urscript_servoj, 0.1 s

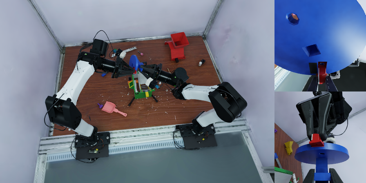R joints 34 81 30 65 -33 -57, 272 -10 274, 38 91 19, 32 -32 89, 19. L joints -21 88 83 -58 65 -33, 247 46 296, -15 -92 -36, 0 -37 93, 9. Camera -199 45 936, 46 -2 -89, -9 -100 -2
servoj([0.5964, 1.4176, 0.5317, 1.1281, -0.5696, -1.0005]) # right
rq_move(199) # right
servoj([-0.3743, 1.5372, 1.4573, -1.0102, 1.1408, -0.5837]) # left
rq_move(228) # left

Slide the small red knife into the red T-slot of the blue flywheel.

servoj([0.5965, 1.4173, 0.5307, 1.1283, -0.5813, -0.9995]) # right
rq_move(255) # right
servoj([-0.3599, 1.5619, 1.4860, -1.0201, 1.1289, -0.5613]) # left
rq_move(235) # left
